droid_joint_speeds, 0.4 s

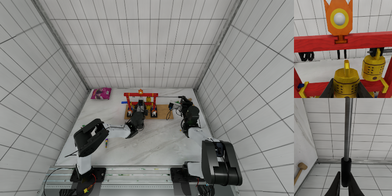R joints -3 82 32 50 -1 -90, 429 -318 225, 100 -3 0, 1 1 100, 13. L joints -51 115 60 55 -48 2, 418 -17 181, 100 -6 -1, -6 -100 -4, 36. Camera -47 -62 794, 64 1 -77, 0 -100 -1

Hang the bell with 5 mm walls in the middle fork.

[0.00, 0.00, 0.00, 0.00, 0.00, 0.00, 0.88, 0.00, 0.00, 0.00, 0.01, 0.01, 0.00, 0.76]
